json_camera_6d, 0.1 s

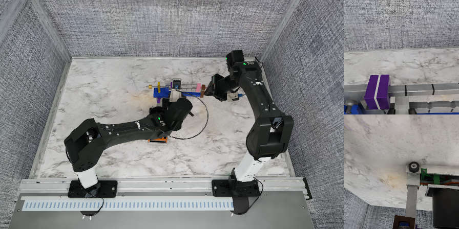R 151 -90 889, -54 24 80, -13 92 -37, 0. L 17 -98 858, 6 -73 68, 100 7 -2, 12. Camera 923, 2 -48 -87
{"right": {"position": [0.151, -0.090, 0.889], "rotation": [0.829, 0.305, 0.469, -0.130, 0.921, -0.368], "gripper": 0.000}, "left": {"position": [0.017, -0.098, 0.858], "rotation": [0.033, -0.677, -0.735, 0.998, 0.066, -0.017], "gripper": 0.012}}

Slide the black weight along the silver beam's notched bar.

{"right": {"position": [0.151, -0.090, 0.889], "rotation": [0.829, 0.305, 0.469, -0.130, 0.920, -0.369], "gripper": 0.000}, "left": {"position": [0.023, -0.098, 0.858], "rotation": [0.021, -0.671, -0.741, 0.998, 0.052, -0.018], "gripper": 0.009}}
